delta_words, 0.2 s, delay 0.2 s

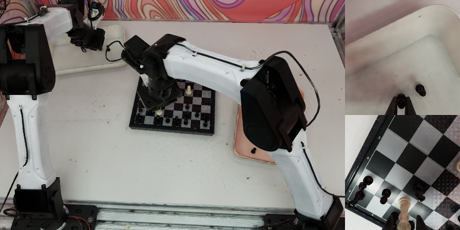R -48 646 436, -8 98 16, 89 0 46, 24. L -268 673 713, 13 87 48, 96 0 -28, 7. Camera 708, -1 85 53, 100 1 0

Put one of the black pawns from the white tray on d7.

R right 31 up 59 near 2 tipaway 5 cw 2 tipleft 4 open 1 L right 28 up 82 near 23 tipaway 5 cw 15 close 7
